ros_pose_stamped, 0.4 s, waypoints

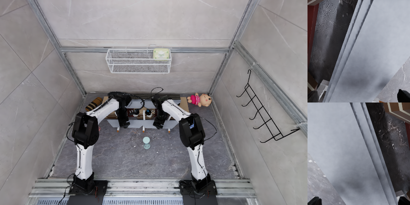R 386 -111 72, 6 -1 -100, 91 -40 6, 89. L 398 155 68, 6 3 -100, -94 -35 -6, 89. Camera -125 -53 888, 65 -1 -76, 0 -100 0
right_pose: {position: {x: 0.3862, y: -0.1108, z: 0.0715}, orientation: {x: 0.837, y: 0.547, z: 0.025, w: 0.021}}
right_gripper: {position: 0.0887}
left_pose: {position: {x: 0.3982, y: 0.1552, z: 0.0677}, orientation: {x: -0.821, y: 0.570, z: -0.017, w: 0.027}}
left_gripper: {position: 0.0894}

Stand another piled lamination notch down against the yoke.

right_pose: {position: {x: 0.3857, y: -0.1099, z: 0.0449}, orientation: {x: 0.839, y: 0.545, z: -0.003, w: 0.000}}
right_gripper: {position: 0.0898}
left_pose: {position: {x: 0.3965, y: 0.1529, z: 0.0450}, orientation: {x: -0.817, y: 0.576, z: 0.008, w: 0.002}}
left_gripper: {position: 0.0898}
